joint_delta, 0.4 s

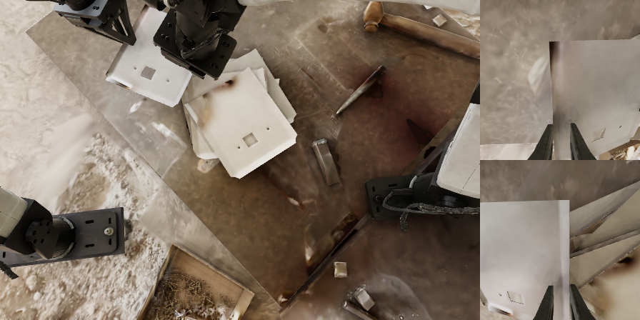R joints 56 117 92 -49 2 88, 258 58 84, 18 23 -96, -51 -81 -29, 16. L joints -17 111 86 -68 17 12, 323 167 88, -13 -27 -95, -47 -83 30, 17. Camera -10 2 516, 21 -1 -98, -12 -99 -1

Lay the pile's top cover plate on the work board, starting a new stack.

R479644767451447413499 L570555588414539551499
